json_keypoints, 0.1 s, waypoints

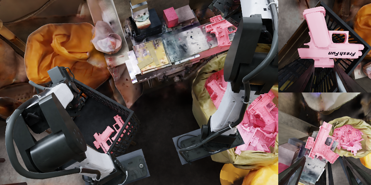R 359 -371 79, 12 -21 -97, -91 -42 -1, 90. L 294 290 -62, 12 39 -91, 98 -18 5, 45. Camera -10 0 694, 34 1 -94, -30 -94 -12
{"right": {"points": [345.1, -345.0, 195.2, 409.0, -347.3, 79.7, 309.0, -394.1, 78.0]}, "left": {"points": [279.7, 242.3, 47.8, 325.8, 283.9, -59.8, 262.4, 295.2, -63.3]}}

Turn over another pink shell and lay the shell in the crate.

{"right": {"points": [363.8, -353.6, 181.1, 423.4, -388.2, 68.3, 313.7, -404.9, 70.1]}, "left": {"points": [279.3, 242.6, 48.2, 318.8, 284.7, -59.9, 269.9, 293.5, -62.9]}}
